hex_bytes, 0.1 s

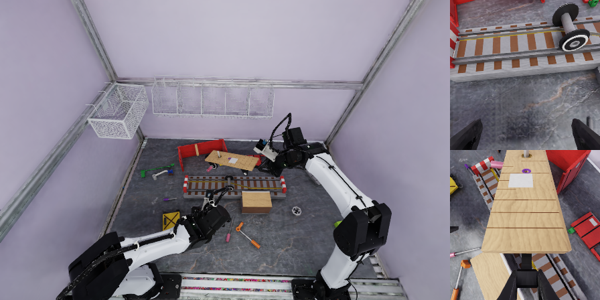R 160 648 449, -59 76 26, 50 9 86, 20. L -56 774 319, 4 67 74, 100 3 -9, 89. Camera 859, 1 77 64, 100 -1 0

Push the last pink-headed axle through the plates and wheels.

77C82292E8C189F6FEFFF7787A17FE8147FE82E052
